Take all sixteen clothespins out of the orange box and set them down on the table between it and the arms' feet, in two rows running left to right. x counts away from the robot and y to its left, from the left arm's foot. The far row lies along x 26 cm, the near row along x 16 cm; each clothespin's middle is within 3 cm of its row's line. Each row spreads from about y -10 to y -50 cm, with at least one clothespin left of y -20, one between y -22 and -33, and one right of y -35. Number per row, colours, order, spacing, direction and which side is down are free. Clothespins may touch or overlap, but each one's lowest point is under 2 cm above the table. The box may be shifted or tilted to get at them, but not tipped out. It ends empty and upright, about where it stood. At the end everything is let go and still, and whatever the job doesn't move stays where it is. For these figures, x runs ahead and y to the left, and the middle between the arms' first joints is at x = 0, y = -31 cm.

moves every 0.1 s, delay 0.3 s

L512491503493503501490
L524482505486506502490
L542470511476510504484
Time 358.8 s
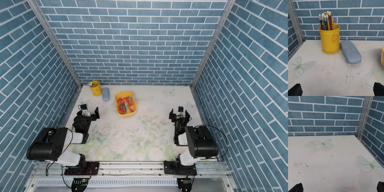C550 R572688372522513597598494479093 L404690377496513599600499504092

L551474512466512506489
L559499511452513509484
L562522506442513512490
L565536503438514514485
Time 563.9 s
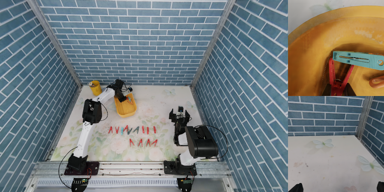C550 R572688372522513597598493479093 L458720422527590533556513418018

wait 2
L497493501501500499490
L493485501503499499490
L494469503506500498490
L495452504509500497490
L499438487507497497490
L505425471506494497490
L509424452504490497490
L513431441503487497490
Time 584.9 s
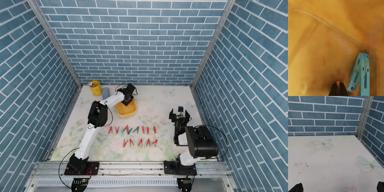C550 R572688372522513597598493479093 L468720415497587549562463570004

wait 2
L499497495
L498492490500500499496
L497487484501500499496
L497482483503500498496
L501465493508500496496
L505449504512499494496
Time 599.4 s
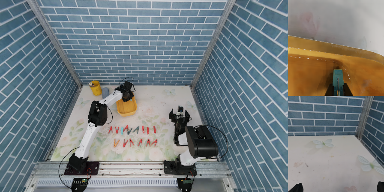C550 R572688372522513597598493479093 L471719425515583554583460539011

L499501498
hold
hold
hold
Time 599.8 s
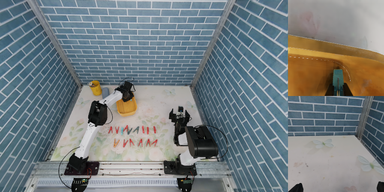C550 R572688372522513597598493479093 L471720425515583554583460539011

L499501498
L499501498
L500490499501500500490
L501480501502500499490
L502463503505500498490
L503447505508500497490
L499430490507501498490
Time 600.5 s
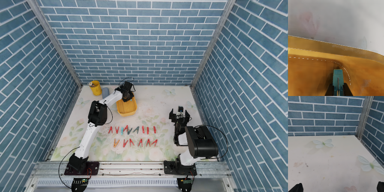C550 R572688372522513597598493479093 L471720425515583554583459539011

L495417477506502499490
L489423454504504502490
L486437441503505503490
L484459430501506505490
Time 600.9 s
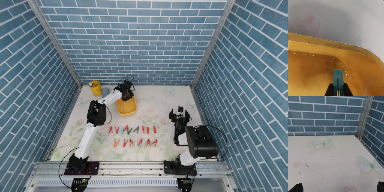C550 R572688372522513597598493479093 L470711421515583554583459539011

L486471431502506506490
L486479434502507507490
L484481435503507507490
L483483437503507507490
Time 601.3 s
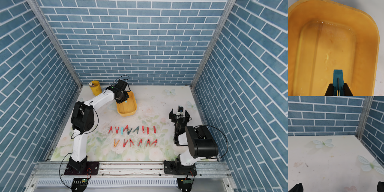C550 R572688372522513597598493479093 L463698397514586549587465536011

L482485436502506507490
L482490436502507507490
L481496434500507507490
L478503431499506508490
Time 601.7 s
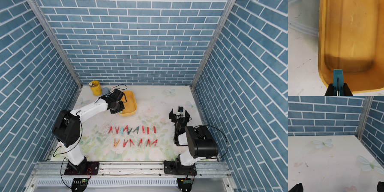C550 R572688372522513597598493479093 L456698372512589545592473529011

L478506431498506508490
L478512432498505508490
L477517434498504507490
L479522443498502507490
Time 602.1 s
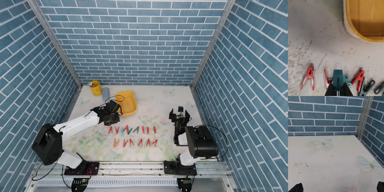C550 R572688372522513597598493479093 L450700348510591540596481521011

L481525453499501506490
L487524470500499504490
L491523483502497503490
L498516497504496500490
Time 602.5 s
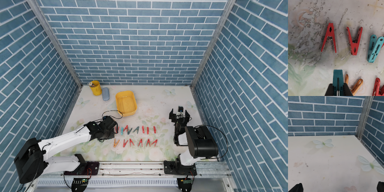C550 R572688372522513597598493479093 L444709325507594535598488513011

L502511505505496499490
L504506508505497498490
L504503508505497499490
L503499508505498499514
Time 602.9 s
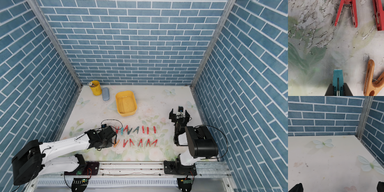C550 R572688372522513597598493479093 L440718319504595532599492513011

L503497507504498500513
L502496506504498500511
L501496506503498500500
L500496505503498501500
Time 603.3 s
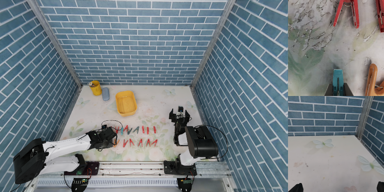C550 R572688372522513597598493479093 L441719320505594533599490514023

L500496505503498501500
L500496504503498501500
L501497503
L501497503
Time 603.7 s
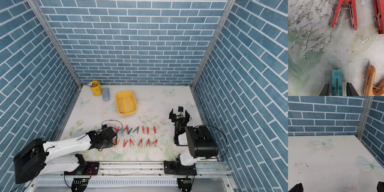C550 R572688372522513597598493479093 L441719320505594534599490514023

L501497502
L502497502
L502498501
hold
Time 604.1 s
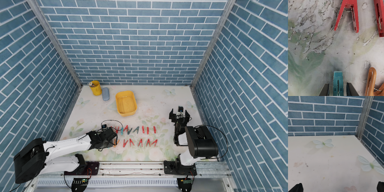C550 R572688372522513597598493479093 L441719321503593536598491515023

hold
hold
L500492500
L499485500
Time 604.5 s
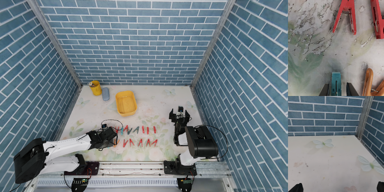C550 R572688372522513597598493479093 L441719321504593537598490515023

L494467503498501500500
L488454503496501500500
L476449505493503501500
L467454502490505502500
L457464500486508504500
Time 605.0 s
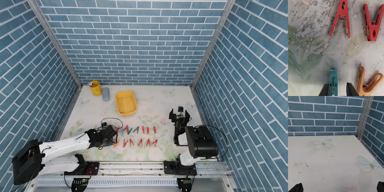C550 R572688372522513597598493479093 L441709324504592538598489517023

L454470498485510504500
L455478500485512502500
L457484501486514501500
L469494499487515500500
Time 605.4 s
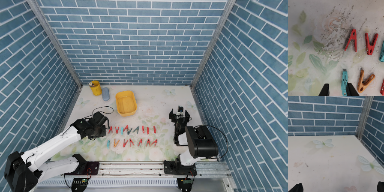C550 R572688372522513597598493479093 L429693330501594534597491522023

L481501498489515498500
L495503496492513497500
L502502497496510496500
L505499498498507496500
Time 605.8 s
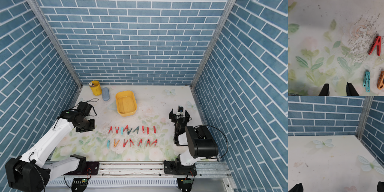C550 R572688372522513597598493479093 L415689332499597524598496520023

L506499499500505496500
L505499499500503496500
L505499499500502497500
L504499499500502497500
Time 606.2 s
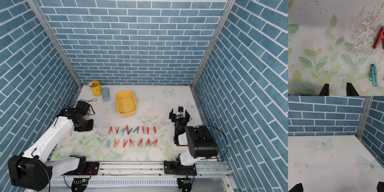C550 R572688372522513597598493479093 L414690332501598519599497512023

L503499500
hold
hold
hold
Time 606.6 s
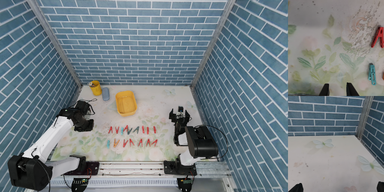C550 R572688372522513597598493479093 L414690331504598518599494510023

hold
hold
hold
hold
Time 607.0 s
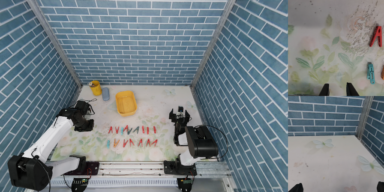C550 R572688372522513597598493479093 L415690331505598518599494509023

hold
hold
hold
hold
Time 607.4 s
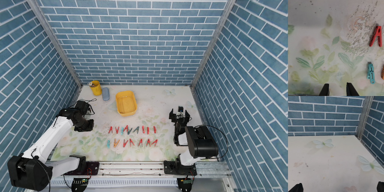C550 R572688372522513597598493479093 L415690331505598519599494509023

hold
hold
hold
hold
